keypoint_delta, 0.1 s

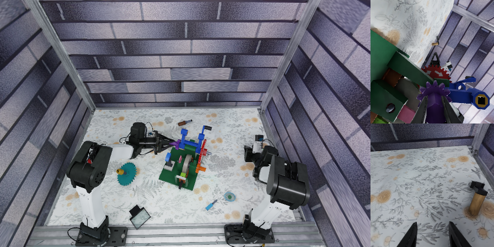R 350 833 510, -5 45 89, 100 6 3, 43. L -68 778 504, 95 26 18, 15 -87 47, 20. Camera 903, 0 78 63, 100 0 0

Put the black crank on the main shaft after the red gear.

R522504530580495514567489477 L500500500497518491503483509
